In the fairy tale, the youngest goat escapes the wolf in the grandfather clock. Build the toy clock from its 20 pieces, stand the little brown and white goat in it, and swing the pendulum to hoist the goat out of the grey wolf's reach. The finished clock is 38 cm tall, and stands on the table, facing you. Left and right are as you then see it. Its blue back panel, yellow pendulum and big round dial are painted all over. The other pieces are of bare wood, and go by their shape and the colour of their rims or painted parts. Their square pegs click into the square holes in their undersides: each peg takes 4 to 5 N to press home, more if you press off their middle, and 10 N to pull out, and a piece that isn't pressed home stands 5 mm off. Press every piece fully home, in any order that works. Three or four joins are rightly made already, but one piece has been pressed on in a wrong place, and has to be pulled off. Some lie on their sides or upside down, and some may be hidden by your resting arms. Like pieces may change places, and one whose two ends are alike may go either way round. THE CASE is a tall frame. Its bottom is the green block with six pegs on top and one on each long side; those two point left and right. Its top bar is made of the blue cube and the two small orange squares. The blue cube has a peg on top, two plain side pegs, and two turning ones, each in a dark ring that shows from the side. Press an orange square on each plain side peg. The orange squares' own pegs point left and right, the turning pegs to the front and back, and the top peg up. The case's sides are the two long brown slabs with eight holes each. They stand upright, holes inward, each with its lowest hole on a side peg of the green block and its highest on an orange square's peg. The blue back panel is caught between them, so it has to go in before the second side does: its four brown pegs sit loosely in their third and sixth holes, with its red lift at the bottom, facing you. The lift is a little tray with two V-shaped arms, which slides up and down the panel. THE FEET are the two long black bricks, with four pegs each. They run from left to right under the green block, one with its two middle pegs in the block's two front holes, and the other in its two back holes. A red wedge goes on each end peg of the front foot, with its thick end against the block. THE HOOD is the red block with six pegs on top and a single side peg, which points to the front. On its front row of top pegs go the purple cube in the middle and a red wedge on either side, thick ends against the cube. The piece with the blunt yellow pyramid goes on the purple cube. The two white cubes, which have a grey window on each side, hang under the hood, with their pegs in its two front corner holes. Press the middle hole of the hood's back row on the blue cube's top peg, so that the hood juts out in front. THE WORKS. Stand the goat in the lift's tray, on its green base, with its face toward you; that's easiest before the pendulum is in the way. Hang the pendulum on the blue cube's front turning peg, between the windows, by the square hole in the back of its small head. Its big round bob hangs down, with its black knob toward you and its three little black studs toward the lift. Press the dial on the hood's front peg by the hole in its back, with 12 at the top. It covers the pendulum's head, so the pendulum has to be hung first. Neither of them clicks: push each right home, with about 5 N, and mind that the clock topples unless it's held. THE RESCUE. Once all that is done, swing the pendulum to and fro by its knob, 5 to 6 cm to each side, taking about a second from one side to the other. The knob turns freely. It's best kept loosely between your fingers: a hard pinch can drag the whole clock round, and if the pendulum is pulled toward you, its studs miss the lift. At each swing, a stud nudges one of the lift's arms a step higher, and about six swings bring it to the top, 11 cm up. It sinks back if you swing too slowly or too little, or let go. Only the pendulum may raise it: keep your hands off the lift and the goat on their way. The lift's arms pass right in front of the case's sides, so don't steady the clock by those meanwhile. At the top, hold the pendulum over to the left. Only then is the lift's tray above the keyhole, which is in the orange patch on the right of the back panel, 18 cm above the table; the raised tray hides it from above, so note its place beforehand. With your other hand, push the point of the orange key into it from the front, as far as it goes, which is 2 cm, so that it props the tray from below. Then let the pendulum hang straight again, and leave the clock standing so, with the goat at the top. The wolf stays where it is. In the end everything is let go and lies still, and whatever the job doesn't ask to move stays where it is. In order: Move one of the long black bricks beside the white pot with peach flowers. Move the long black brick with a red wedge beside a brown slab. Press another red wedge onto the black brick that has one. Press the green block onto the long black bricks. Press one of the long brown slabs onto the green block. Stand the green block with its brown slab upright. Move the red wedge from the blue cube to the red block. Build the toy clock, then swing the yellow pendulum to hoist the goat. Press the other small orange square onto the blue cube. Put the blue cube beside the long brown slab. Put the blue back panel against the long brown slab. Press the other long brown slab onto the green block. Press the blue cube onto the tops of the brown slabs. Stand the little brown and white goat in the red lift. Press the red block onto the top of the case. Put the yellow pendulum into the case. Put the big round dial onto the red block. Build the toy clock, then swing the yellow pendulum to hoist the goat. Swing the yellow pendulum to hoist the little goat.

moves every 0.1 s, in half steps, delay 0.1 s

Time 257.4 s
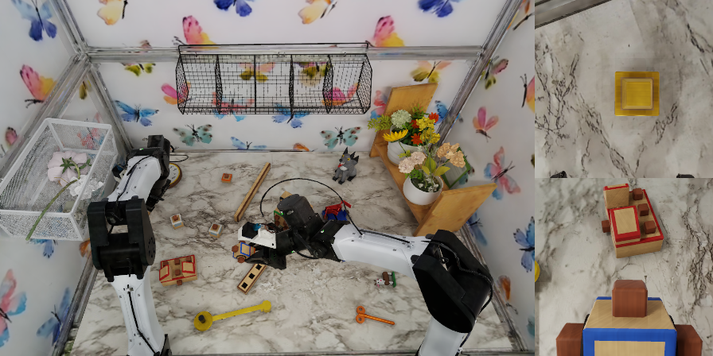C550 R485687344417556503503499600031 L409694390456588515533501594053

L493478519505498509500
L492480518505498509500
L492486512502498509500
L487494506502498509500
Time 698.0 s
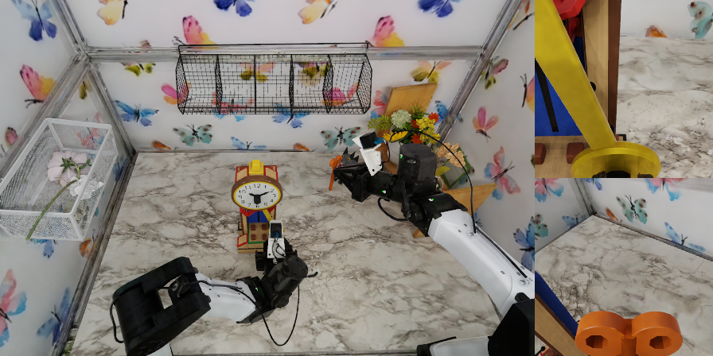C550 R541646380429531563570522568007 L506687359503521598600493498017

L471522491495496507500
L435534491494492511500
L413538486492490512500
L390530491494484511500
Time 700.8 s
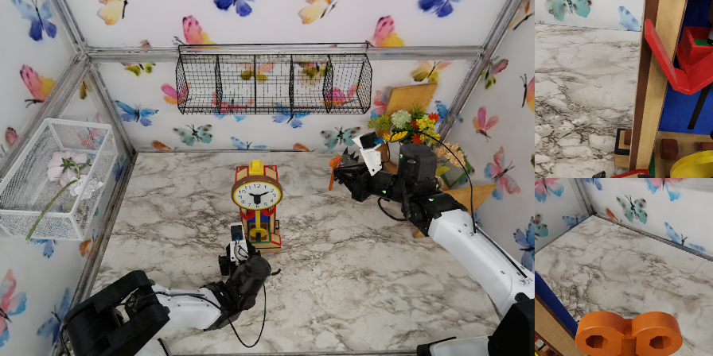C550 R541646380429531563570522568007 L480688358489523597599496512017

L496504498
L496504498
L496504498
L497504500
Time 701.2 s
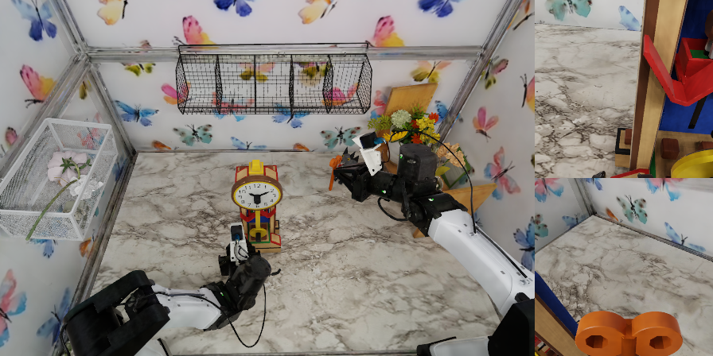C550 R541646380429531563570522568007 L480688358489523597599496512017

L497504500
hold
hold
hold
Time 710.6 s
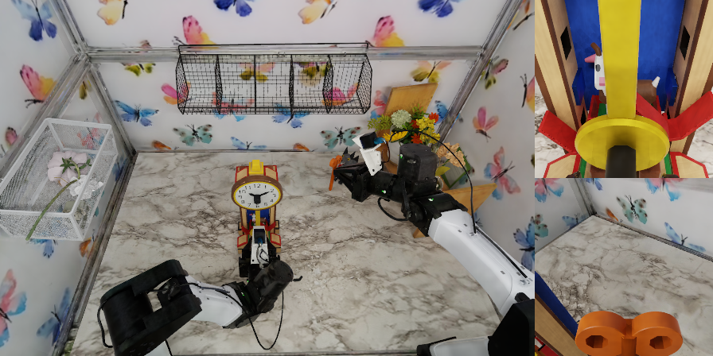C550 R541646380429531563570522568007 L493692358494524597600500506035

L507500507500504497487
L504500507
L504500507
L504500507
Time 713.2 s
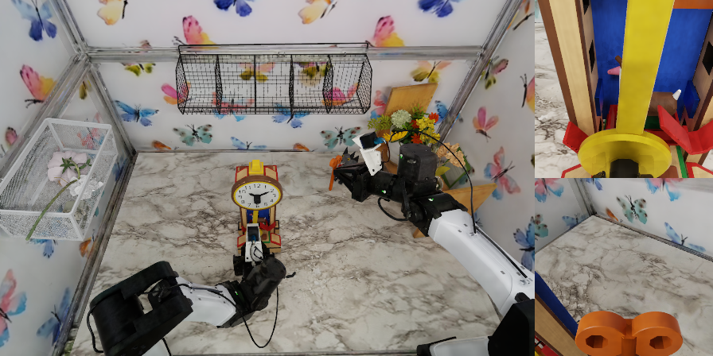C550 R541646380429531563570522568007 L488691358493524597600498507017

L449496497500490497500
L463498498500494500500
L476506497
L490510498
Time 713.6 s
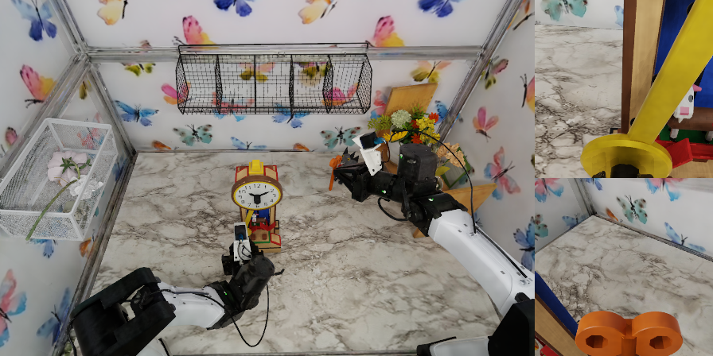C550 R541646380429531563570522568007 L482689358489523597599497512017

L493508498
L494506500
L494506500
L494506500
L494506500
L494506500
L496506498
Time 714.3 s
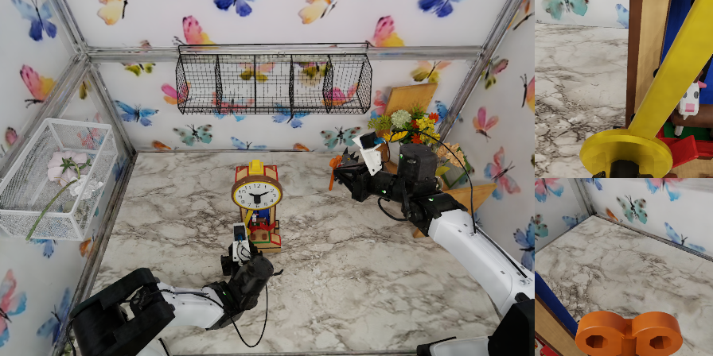C550 R541646380429531563570522568007 L481689358489524597599497512017

L497504500
L497504500
L497504500
L497504500
L497504500
L497504500
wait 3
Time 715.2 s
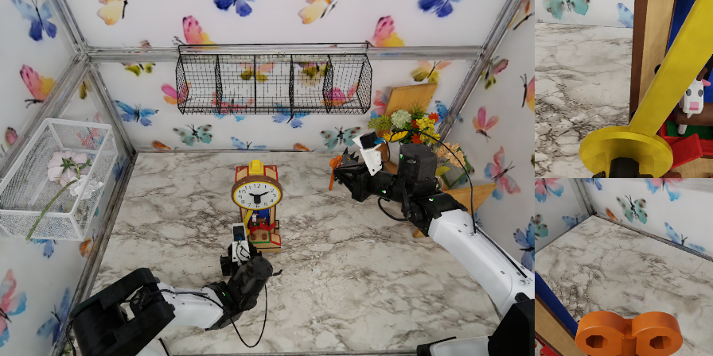C550 R541646380429531563570522568007 L481689358489524597599498512017

L521506503500502500500
L541510504499506501500
L568512504497510503500
L589506504500514500500
L606498502502516496500
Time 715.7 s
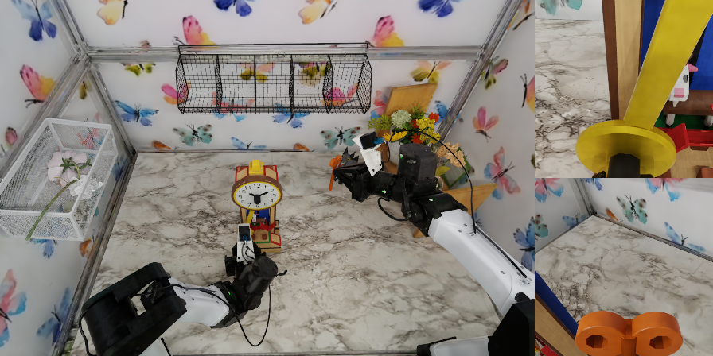C550 R541646380429531563570522568007 L485692359491525596600500510017

L610498501502516496500
L608488501503514492500
L603480499505514490500
L585478496505512488500
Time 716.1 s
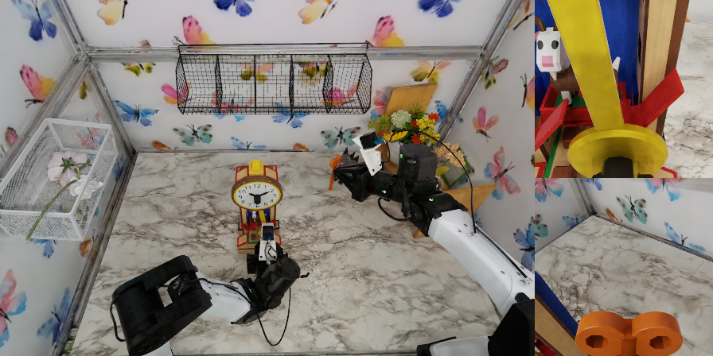C550 R541646380429531563570522568007 L500692360498524597600500502017

L568480495503510489500
L519492497500504494500
L485500498500498497500
L451508496497494503500
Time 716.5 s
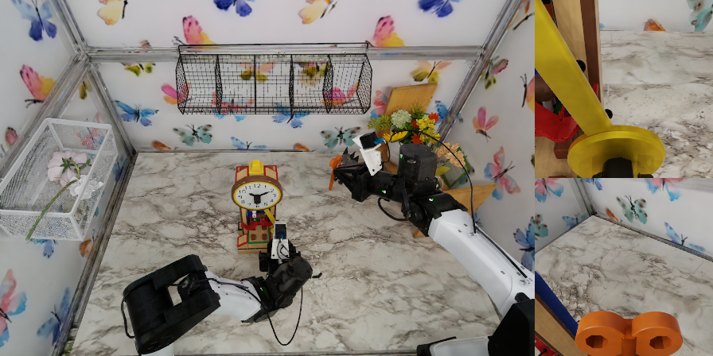C550 R541646380429531563570522568007 L507690360503523597600497498017

L430512493496492504500
L408500496499486501500
L397494498500482500500
L398486497502482496500
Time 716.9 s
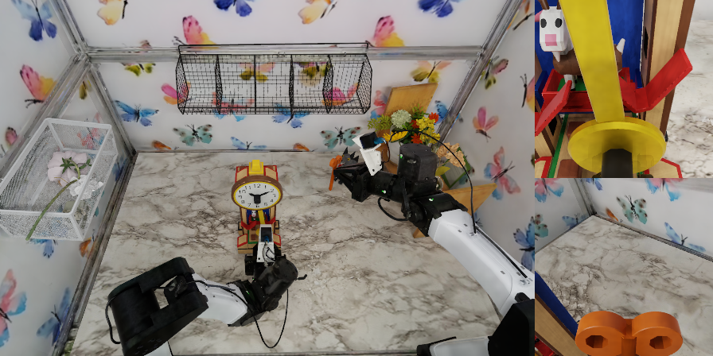C550 R541646380429531563570522568007 L495693358497525597600500503017

L407478497505482493500
L428476497505484493500
L445478498506486495500
L494490502503496497500
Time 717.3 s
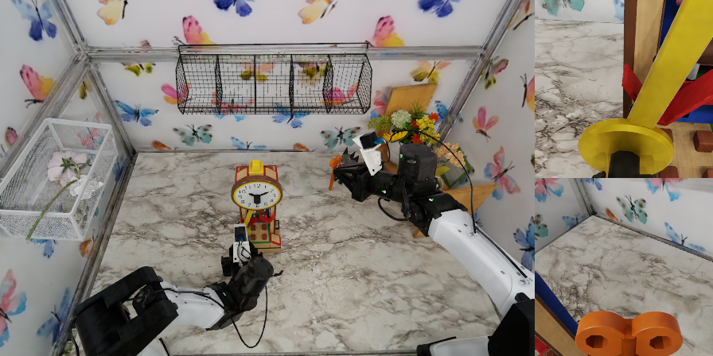C550 R541646380429531563570522568007 L481690358490525596599497511017

L528502504500502503500
L563510505498508504500
L589512507498512504500
L609504502500516500500
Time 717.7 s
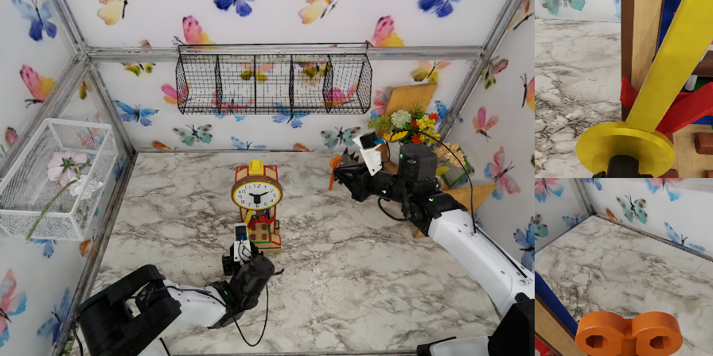C550 R541646380429531563570522568007 L484692359490525596599499510017

L619498501503518497500
L615488500505516493500
L606482499505514490500
L587478498505510490500
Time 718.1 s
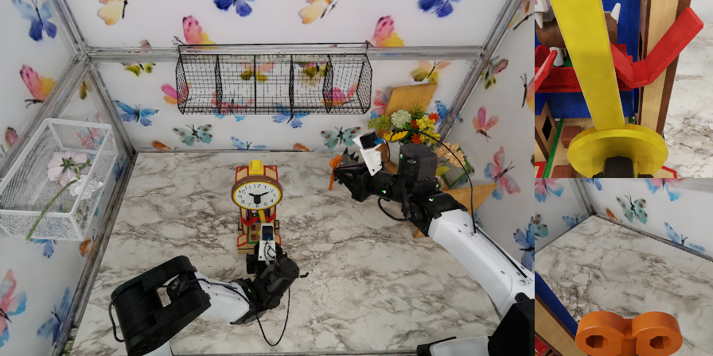C550 R541646380429531563570522568007 L500692360499525597600499501017

L571478496505510490500
L520490496502502496500
L480502496500496500500
L448510496497492503500
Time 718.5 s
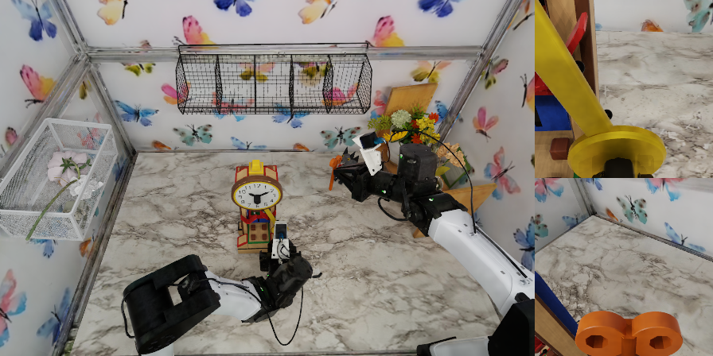C550 R541646380429531563570522568007 L508690360503523597600496497017

L425512491497490505500
L404500497499484501500
L397494498500482500500
L401484497502482496500
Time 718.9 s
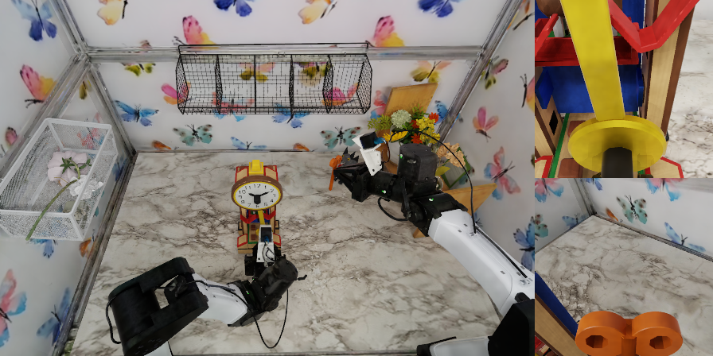C550 R541646380429531563570522568007 L495693359497525597600500503017

L407478497503482495500
L431478497505486493500
L445482498503488495500
L493494501501496499500
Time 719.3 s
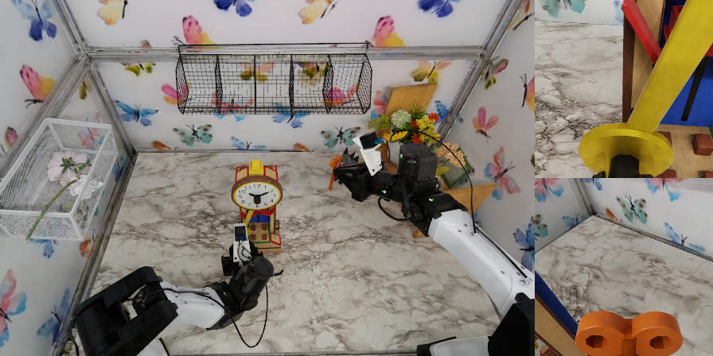C550 R541646380429531563570522568007 L481690358489524596599497512017

L531502505499504501500
L566512505498510504500
L590514505498514504500
L613506501500518500500
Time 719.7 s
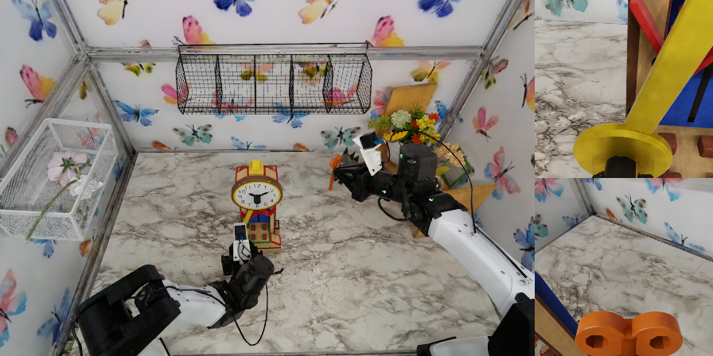C550 R541646380429531563570522568007 L483691359490525596599499511017

L620496500502518496500
L616484501506516492500
L608480501505514490500
L582482499505510490500
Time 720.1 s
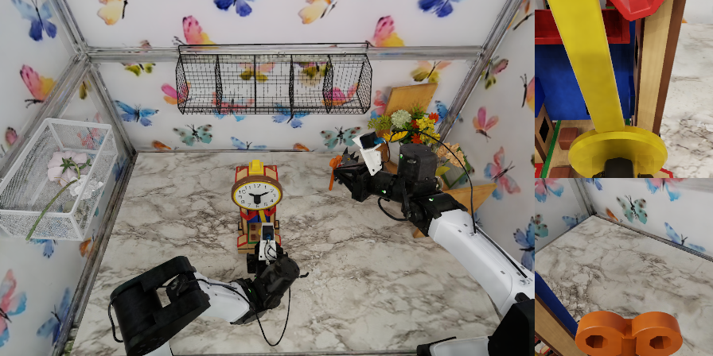C550 R541646380429531563570522568007 L500692360500525597600499501017

L567480497505508490500
L520490496502502496500
L483496496500496500500
L449506494499492501500
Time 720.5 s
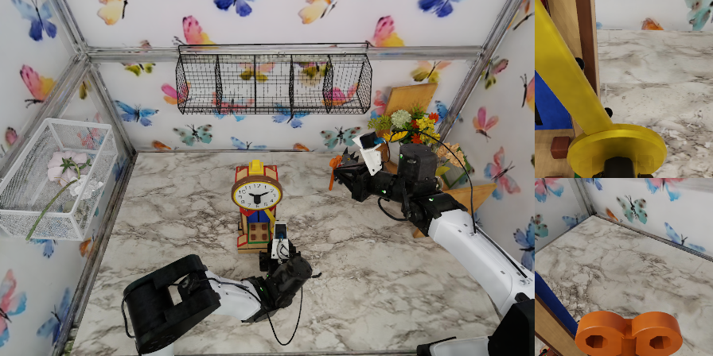C550 R541646380429531563570522568007 L508690360504523597600496497017

L425510491497490505500
L403502496497484503500
L397494498500482500500
L401486497502482496500
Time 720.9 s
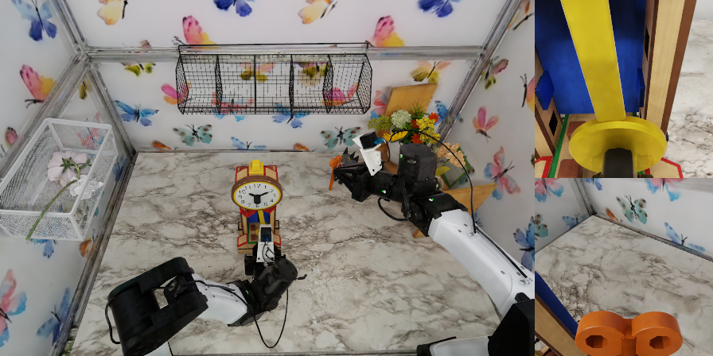C550 R541646380429531563570522568007 L495692359497525597600500503017

L405482496503482495500
L436480498503486495500
L459484499503490495500
L483490499503494497500
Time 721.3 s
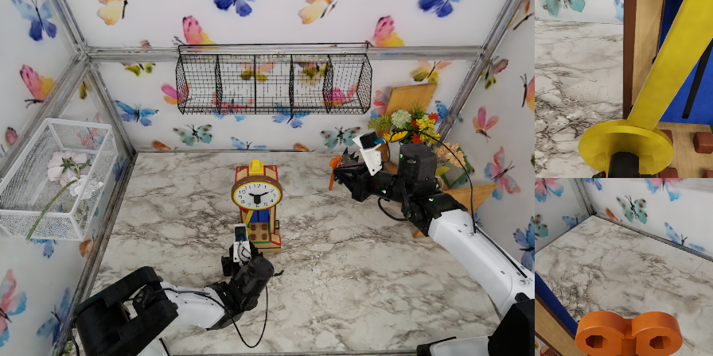C550 R541646380429531563570522568007 L481690358490524596599498511017

L490498498
L493498498
L494498500
L494498500
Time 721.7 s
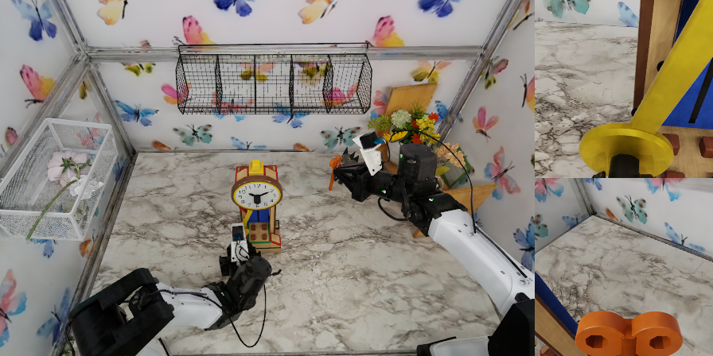C550 R541646380429531563570522568007 L480690358489524596599497512017

L494496500
L494496500
L494496500
L494496500
L494496500
L494498500
L494496500
L496498498
L497498500
L497498500
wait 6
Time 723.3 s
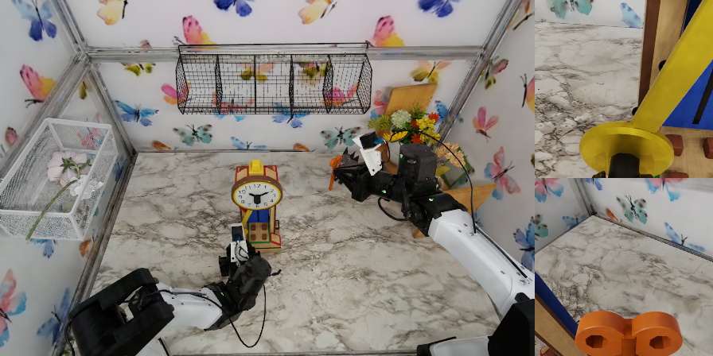C550 R541646380429531563570522568007 L480690358488524596599498513017

hold
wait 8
R475520487512488495494
R452538476523474490494
R422562460538458482494
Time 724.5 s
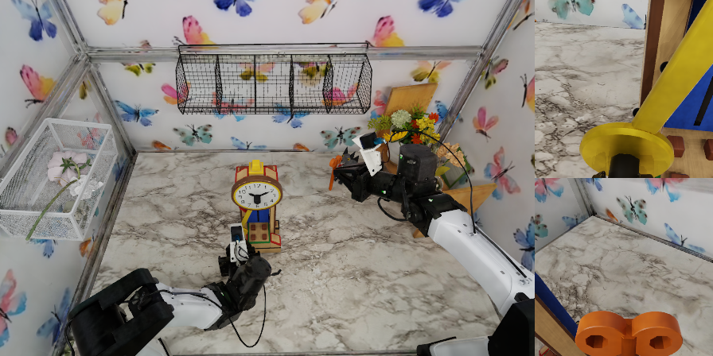C550 R541647379428531563569521569007 L480689358488523596599497513017

R398568446551444479494
R392566438564436478494
R396566434571434480494
R406562428575438482494
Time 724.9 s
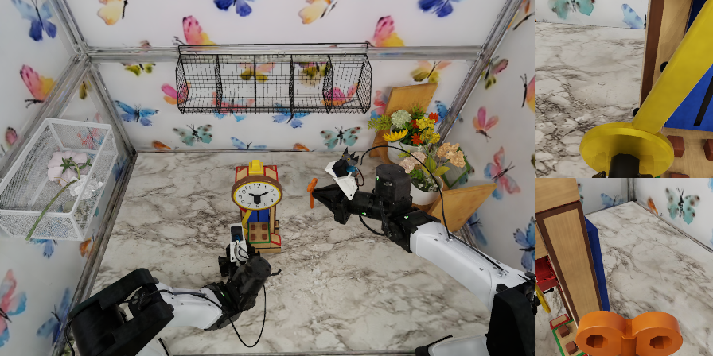C550 R526659371417528548550500587007 L480689358488523596599497513017

R414558424577442485494
R425548428582448486494
R436538437584454489494
R449522452590464492494
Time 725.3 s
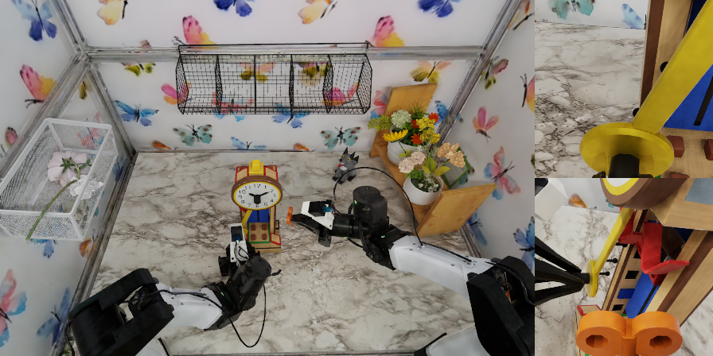C550 R513670359408523531523467592007 L480689358488523596599497513017

R457512461591470497494
R465502467594476500494
R469496468593478503494
R475490466593482505494
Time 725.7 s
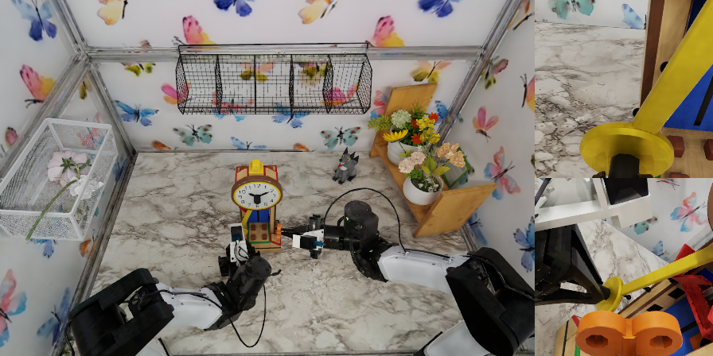C550 R507672353404514525509432573007 L480689358488523596599497513017

R475486463593484505494
R479486455592486507494
R480484451592486507494
R482508438582482502494
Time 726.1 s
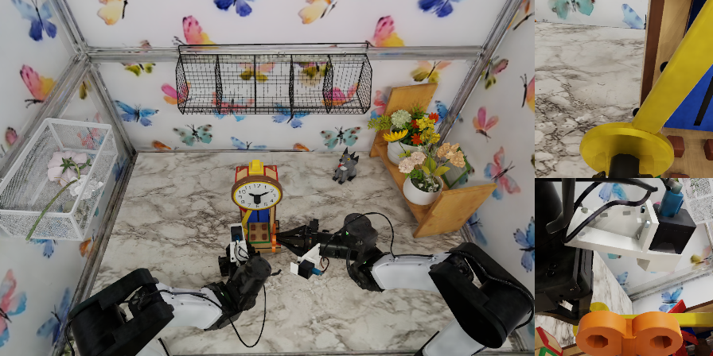C550 R503671347402502520506408539007 L480689358488523596599497513017

R483530430571478496494
R487530482553486493494
R489520542537494494494
R493504570524502497494
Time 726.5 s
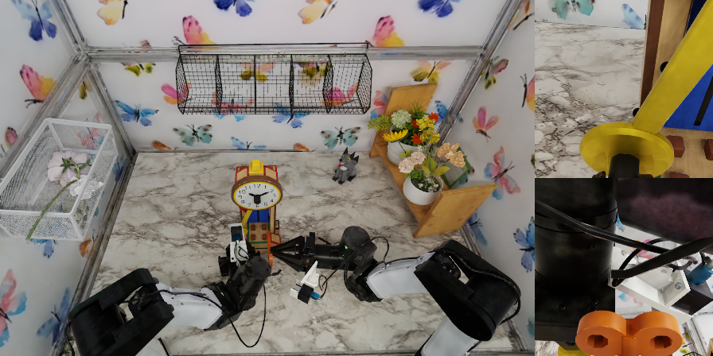C550 R501673340401498511503400508007 L480689358488523596599497513017

R497494575516506499494
R498504537506502498494
R496516514
R496518504498498494494
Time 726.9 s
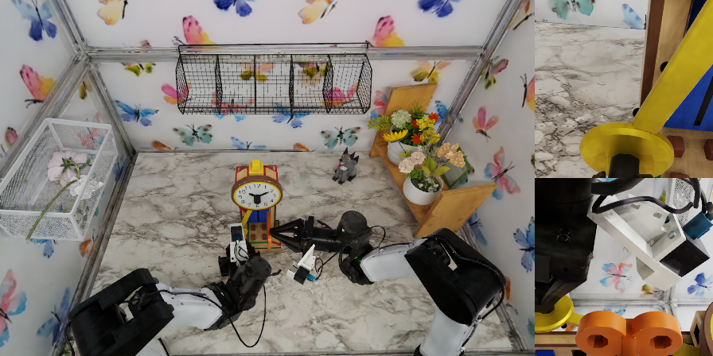C550 R501670351401495514505400498007 L480689358488523596599497513017

R494512505496498496494
R493512507496498496494
R494514505496498496494
R496516504495498494494
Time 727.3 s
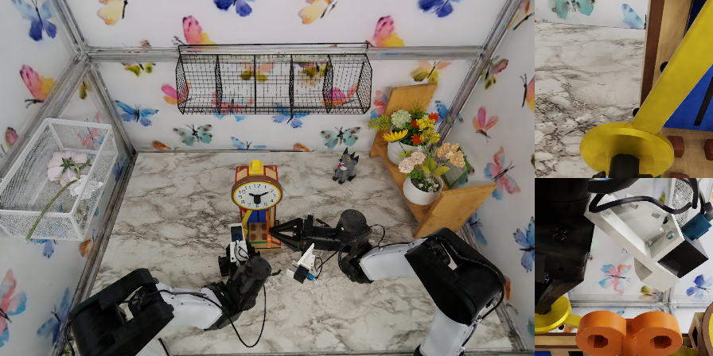C550 R500669351401495513505400497007 L480689358488523596599497513017

R497520503495500494494
R497518503495500494494
R497516503496500496494
R497514503
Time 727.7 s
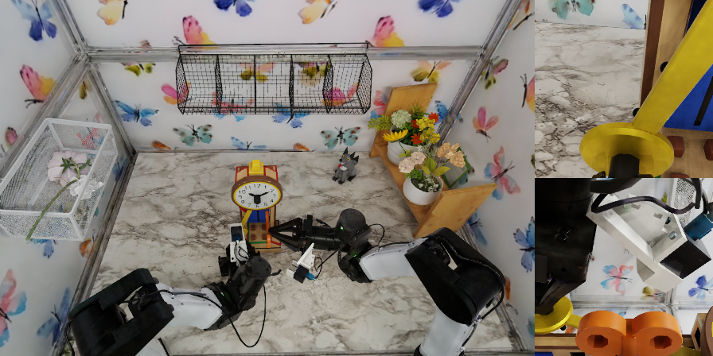C550 R500670351401496513504400498007 L480689358488523596599497513017

R497514503
R497514503
R497514503
R497514503
R497514503
R497512503
R497510503
R500508503
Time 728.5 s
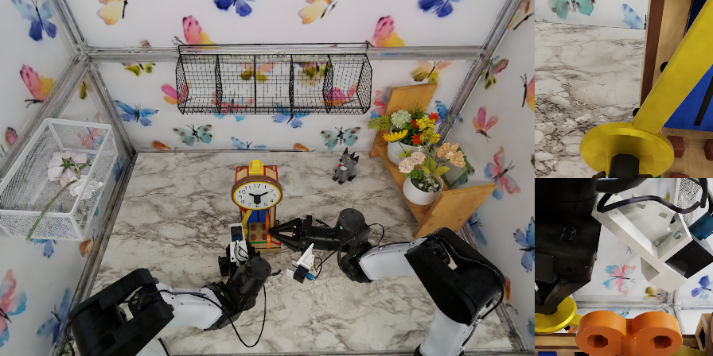C550 R500671351401497513503400498007 L480689358488523596599497513017

R500508503
R500506503
R499506501
R499506501
R499506501
R499506501
R499504501
R499504501
R499504501
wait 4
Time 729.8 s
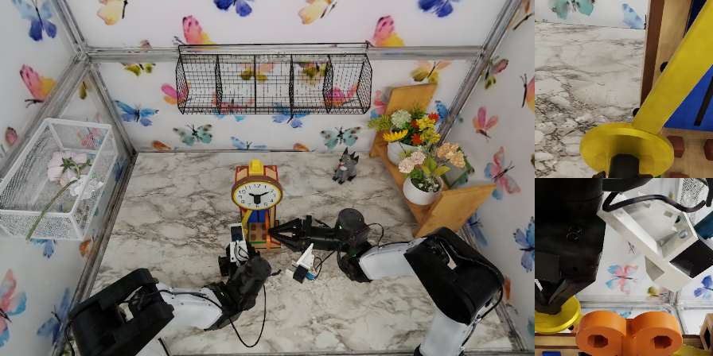C550 R500671351401498513502400499007 L480689358488523596599497513017

R500502506
R501502510
R499502511
R501502513
R501502513
